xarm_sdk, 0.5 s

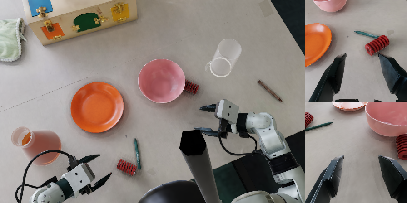R 248 -167 49, 47 76 -45, 83 -55 -7, 53. L 210 126 60, 28 -82 -49, -96 -26 -12, 52. Camera 82 30 925, 28 -10 -96, -32 -95 0
right.set_servo_cartesian([247.9, -166.8, 49.4, -170.7, -63.1, 48.1])
right.set_gripper_position(546)
left.set_servo_cartesian([210.5, 126.0, 60.0, -166.8, -59.6, -86.4])
left.set_gripper_position(538)

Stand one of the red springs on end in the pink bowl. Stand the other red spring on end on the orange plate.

right.set_servo_cartesian([286.9, -210.8, 51.1, -177.3, -60.3, 43.7])
right.set_gripper_position(541)
left.set_servo_cartesian([221.1, 100.0, 64.8, -173.1, -42.0, -123.3])
left.set_gripper_position(533)
